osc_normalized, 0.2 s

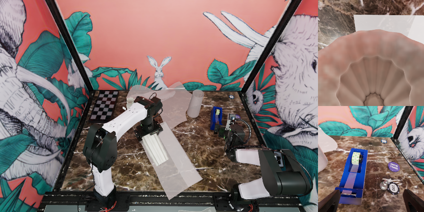R 376 -328 105, 91 -22 -35, -19 -97 13, 97. L 278 113 126, -6 -5 -100, 47 -88 2, 88. Camera -133 66 879, 64 0 -77, 0 -100 1

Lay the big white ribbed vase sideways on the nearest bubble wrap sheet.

[0.000, 0.000, 0.000, 0.000, 0.000, 0.000, -0.99, -0.043, -0.085, -0.081, -0.056, 0.071, -0.013, 0.05]
